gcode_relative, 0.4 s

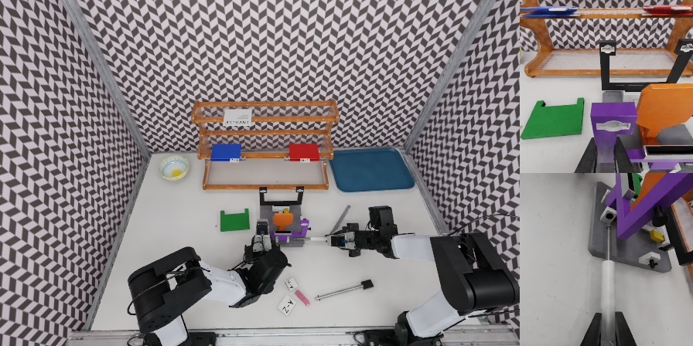R 297 -152 36, 32 76 -56, 87 -1 49, 14. L 295 70 96, 96 -1 -26, -1 -100 -1, 16. Camera -104 64 875, 64 1 -77, -1 -100 -2

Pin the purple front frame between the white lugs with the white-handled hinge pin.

T1 G91 G1 X0.0 Y0.0 Z0.0 A0.0 B0.0 C0.0 S0.0
T2 G91 G1 X-1.5 Y1.3 Z-2.8 A0.4 B0.5 C-0.4 S0.0
